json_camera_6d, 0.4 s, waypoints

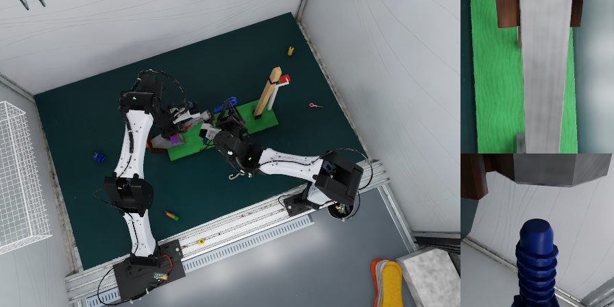R 0 -156 944, -7 -92 40, -49 -31 -81, 27. L -166 -89 1008, 44 20 87, 28 89 -35, 28. Camera 1093, 0 -25 -97
{"right": {"position": [0.000, -0.156, 0.944], "rotation": [-0.867, 0.253, 0.429, -0.493, -0.314, -0.812], "gripper": 0.027}, "left": {"position": [-0.166, -0.089, 1.008], "rotation": [0.851, -0.402, -0.338, 0.284, 0.893, -0.348], "gripper": 0.028}}

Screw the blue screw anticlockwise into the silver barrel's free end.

{"right": {"position": [-0.005, -0.154, 0.941], "rotation": [-0.869, 0.253, 0.425, -0.491, -0.345, -0.800], "gripper": 0.000}, "left": {"position": [-0.166, -0.089, 1.008], "rotation": [0.851, -0.402, -0.338, 0.284, 0.893, -0.348], "gripper": 0.000}}
